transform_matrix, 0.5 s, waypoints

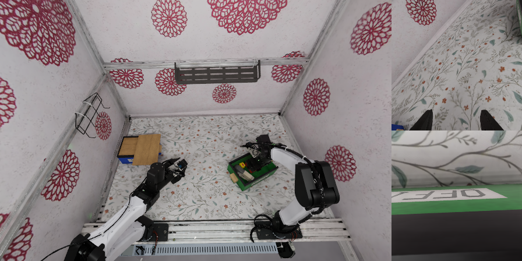R 319 -266 33, 21 8 -98, 40 -92 1, 74. L 273 139 159, 75 -54 -38, -66 -58 -47, 52. Camera -115 52 888, 64 1 -77, -2 -100 -3
right matrix: 0.895 0.396 0.205 0.319 0.388 -0.918 0.080 -0.266 0.220 0.008 -0.975 0.033; gripper: 0.074
left matrix: -0.034 -0.662 0.749 0.273 -0.603 -0.584 -0.543 0.139 0.797 -0.470 -0.379 0.159; gripper: 0.052

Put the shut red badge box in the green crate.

right matrix: 0.903 0.388 0.187 0.312 0.380 -0.922 0.077 -0.268 0.202 0.002 -0.979 0.027; gripper: 0.063
left matrix: -0.033 -0.663 0.748 0.273 -0.604 -0.584 -0.543 0.139 0.797 -0.470 -0.381 0.159
